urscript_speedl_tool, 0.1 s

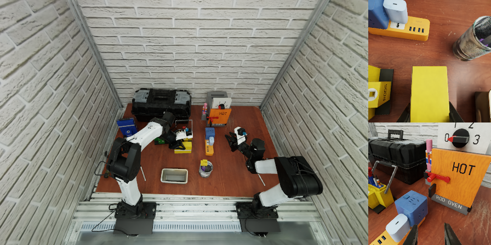R 272 740 489, -53 15 84, 84 -1 54, 29. L -1 760 429, 63 78 -6, 5 -11 -99, 34. Camera 885, 1 78 62, 100 -1 0

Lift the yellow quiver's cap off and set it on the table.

speedl(in_tool([0.000, 0.000, 0.000, 0.00, 0.00, 0.00]), a=5) # right
rq_move(172) # right
speedl(in_tool([-0.074, 0.064, 0.087, 0.01, 0.02, 0.00]), a=5) # left
rq_move(255) # left
